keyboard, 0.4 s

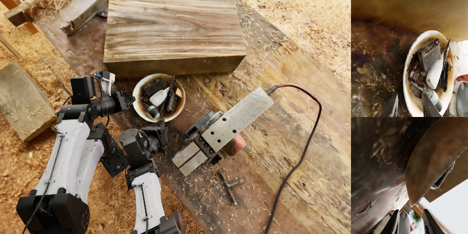R -30 681 180, 38 51 77, -27 -74 62, 34. L -159 671 275, 56 68 46, 77 -63 -1, 35. Camera 748, 2 95 30, 100 -2 0

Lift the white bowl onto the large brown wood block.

R> d6 f7 w10 x1 L> d6 f10 w7 x1
